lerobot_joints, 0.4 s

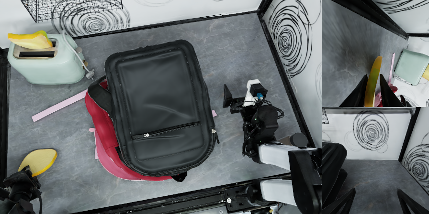R joints -5 87 12 63 -4 -1, 365 -325 126, 98 -1 -20, -1 -100 1, 95. L joints 45 54 16 -13 20 -66, 211 435 61, 67 17 -72, 70 19 69, 24. Camera 76 8 894, 32 -6 -95, -18 -98 0
{"right_j1.pos": -5.4, "right_j2.pos": 86.7, "right_j3.pos": 11.9, "right_j4.pos": 62.9, "right_j5.pos": -4.2, "right_j6.pos": -0.9, "right_grip.pos": 100, "left_j1.pos": 44.5, "left_j2.pos": 54.3, "left_j3.pos": 16.0, "left_j4.pos": -13.5, "left_j5.pos": 20.4, "left_j6.pos": -66.2, "left_grip.pos": 25}

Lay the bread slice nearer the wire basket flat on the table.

{"right_j1.pos": -5.4, "right_j2.pos": 86.7, "right_j3.pos": 11.9, "right_j4.pos": 62.9, "right_j5.pos": -4.2, "right_j6.pos": -0.9, "right_grip.pos": 100, "left_j1.pos": 48.2, "left_j2.pos": 50.0, "left_j3.pos": 13.5, "left_j4.pos": -14.4, "left_j5.pos": 25.3, "left_j6.pos": -62.0, "left_grip.pos": 66}
